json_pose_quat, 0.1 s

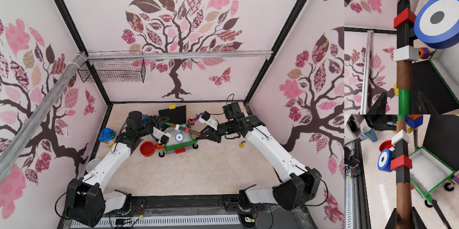R 263 -97 261, 15 76 -63, 92 -34 -19, 20. L 331 83 278, 51 -82 -27, -22 18 -96, 41. Camera -125 60 888, 64 -1 -77, -3 -100 -1
{"right": {"position": [0.263, -0.097, 0.261], "rotation": [0.313, -0.764, -0.481, -0.296], "gripper": 0.020}, "left": {"position": [0.331, 0.083, 0.278], "rotation": [0.139, -0.253, 0.755, -0.589], "gripper": 0.041}}

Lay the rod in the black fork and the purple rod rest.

{"right": {"gripper": 0.000}, "left": {"position": [0.324, 0.093, 0.276], "rotation": [0.137, -0.253, 0.756, -0.587], "gripper": 0.042}}
